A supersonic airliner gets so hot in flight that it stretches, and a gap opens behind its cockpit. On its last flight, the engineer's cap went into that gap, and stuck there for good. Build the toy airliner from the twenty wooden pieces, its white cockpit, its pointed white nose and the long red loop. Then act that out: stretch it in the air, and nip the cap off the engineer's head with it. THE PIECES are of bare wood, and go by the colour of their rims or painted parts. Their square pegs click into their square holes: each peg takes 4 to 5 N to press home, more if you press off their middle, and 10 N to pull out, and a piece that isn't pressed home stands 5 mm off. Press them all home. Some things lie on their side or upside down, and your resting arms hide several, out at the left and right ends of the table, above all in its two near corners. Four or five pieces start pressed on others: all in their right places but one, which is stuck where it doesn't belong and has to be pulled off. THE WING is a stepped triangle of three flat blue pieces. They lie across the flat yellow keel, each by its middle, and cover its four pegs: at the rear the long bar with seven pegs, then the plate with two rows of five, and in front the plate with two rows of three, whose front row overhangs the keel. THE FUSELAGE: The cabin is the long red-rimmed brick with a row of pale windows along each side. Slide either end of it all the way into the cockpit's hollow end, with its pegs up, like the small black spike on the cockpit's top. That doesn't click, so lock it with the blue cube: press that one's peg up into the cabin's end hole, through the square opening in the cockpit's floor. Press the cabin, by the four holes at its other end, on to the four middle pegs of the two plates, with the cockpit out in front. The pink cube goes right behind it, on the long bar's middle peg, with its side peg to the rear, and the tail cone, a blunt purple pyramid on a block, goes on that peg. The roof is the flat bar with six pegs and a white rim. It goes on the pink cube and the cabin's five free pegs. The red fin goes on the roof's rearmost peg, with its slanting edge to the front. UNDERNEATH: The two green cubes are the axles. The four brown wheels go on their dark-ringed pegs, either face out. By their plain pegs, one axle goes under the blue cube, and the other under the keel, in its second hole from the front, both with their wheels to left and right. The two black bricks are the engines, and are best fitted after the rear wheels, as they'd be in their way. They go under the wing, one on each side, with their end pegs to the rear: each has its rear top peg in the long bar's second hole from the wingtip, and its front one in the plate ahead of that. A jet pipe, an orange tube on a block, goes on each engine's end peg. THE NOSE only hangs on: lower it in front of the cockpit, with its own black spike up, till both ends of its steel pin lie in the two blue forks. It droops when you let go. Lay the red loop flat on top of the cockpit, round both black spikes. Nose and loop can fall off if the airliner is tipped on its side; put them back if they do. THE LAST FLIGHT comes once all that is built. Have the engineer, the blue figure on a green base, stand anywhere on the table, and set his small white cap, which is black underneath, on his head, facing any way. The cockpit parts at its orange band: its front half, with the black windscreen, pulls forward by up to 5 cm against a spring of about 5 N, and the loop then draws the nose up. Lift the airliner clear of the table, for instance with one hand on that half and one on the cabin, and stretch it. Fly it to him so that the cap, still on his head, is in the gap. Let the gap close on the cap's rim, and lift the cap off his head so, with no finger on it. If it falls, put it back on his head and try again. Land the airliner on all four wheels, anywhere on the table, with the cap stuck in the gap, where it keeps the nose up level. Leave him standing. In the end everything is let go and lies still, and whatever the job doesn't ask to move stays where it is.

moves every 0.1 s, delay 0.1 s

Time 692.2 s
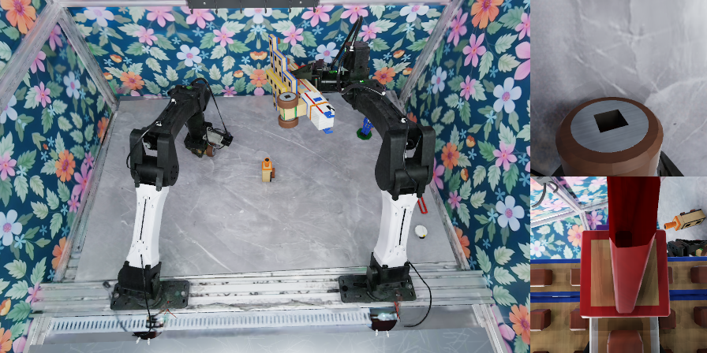C559 R517649421403515518510596473032 L447717409500600497479498402053

L503493502
L503492502
L503491502
L503490502
L503490502
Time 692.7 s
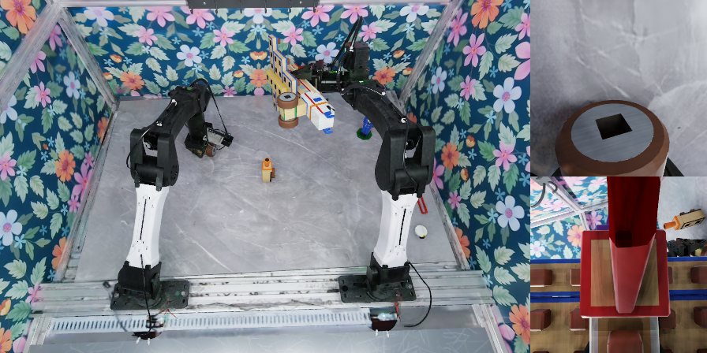C559 R517650421403515518510596473032 L447718409500600498479498402053

L503490501
L503490502
L503490501
L503490501
L503490501
L503490502
L503490502
L503490502
L503490502
L503490502
L503490502
L502490502
L501490502
L501490502
L501491502
L500494501
L500495501
L500495501
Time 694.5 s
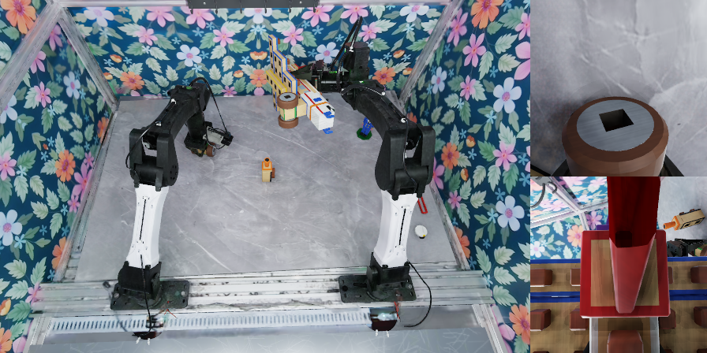C559 R517650421403515518510596473032 L447717409500600499479499402053

L500495501
L500495501
L500495501
L500495501
L500496501
L500498500
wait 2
L500500500499500501460
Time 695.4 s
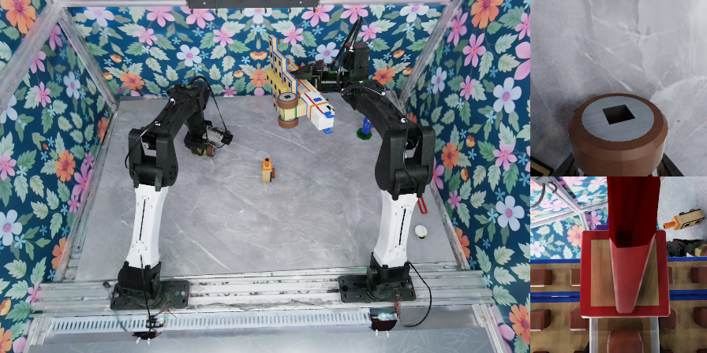C559 R517650421403515518510596473032 L447716409500600500480500402053

L500500500499500501460
L500500500499500501466
L500502499499500501469
L500504498498500501469
L500504498498500501469
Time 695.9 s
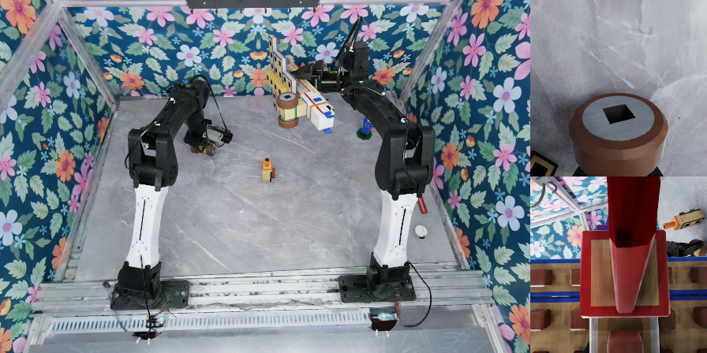C559 R517650421403515518510596473032 L447715410501600501480501402032

L500504498
L500504499
L500504499
L500505499
L500507498
L500507498
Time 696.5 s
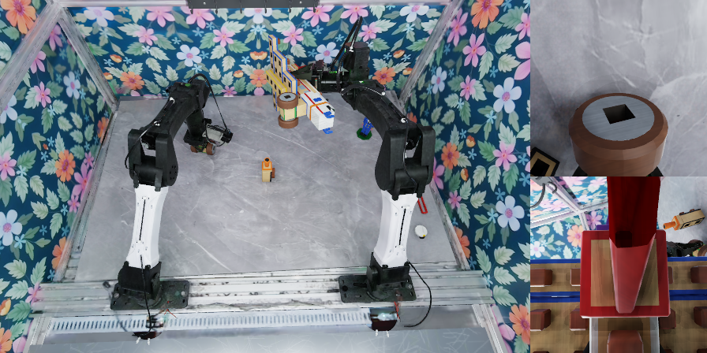C559 R517650421403515518510596473032 L447714410501600501480501402032

L500507498
L500507499
L500507499
L500507499
L500508498
L500508498
L500509498
L500508498
L500509498
L500509498
L500509498
L500509498
L500509498
L500509498
L500508498
L500507498
